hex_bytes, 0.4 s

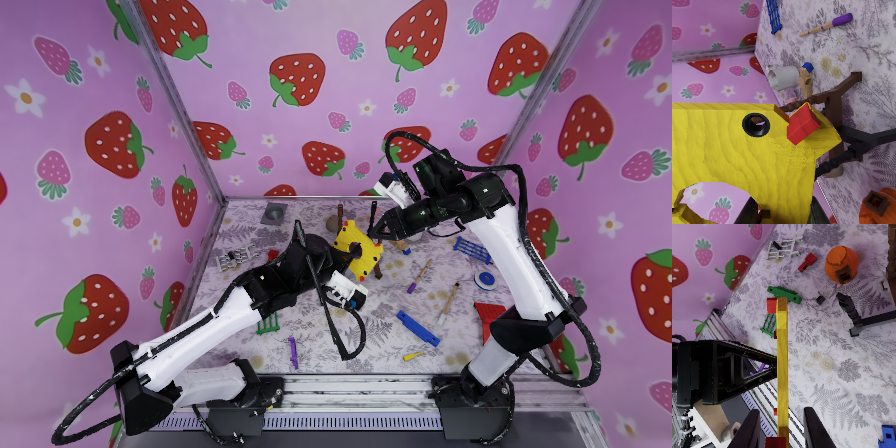R 95 500 390, -71 69 13, 61 53 59, 26. L 23 590 369, 61 52 60, -45 85 -28, 29. Camera 882, -1 77 64, 100 1 0

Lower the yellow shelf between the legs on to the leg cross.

80980E8D88017F8804B9980D8078067F18057F9FFF
